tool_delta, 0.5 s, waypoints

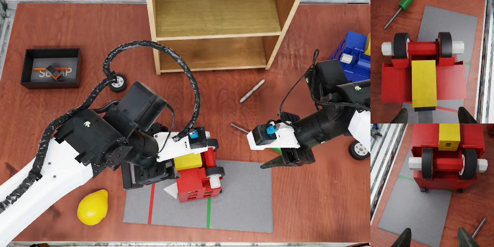R 163 686 210, -65 75 -15, -20 2 98, 50. L -23 673 188, 50 87 3, 14 -4 -99, 54. Camera 855, 0 93 37, 100 0 0

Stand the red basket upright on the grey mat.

R511498495497507499501 L502492503504499499499
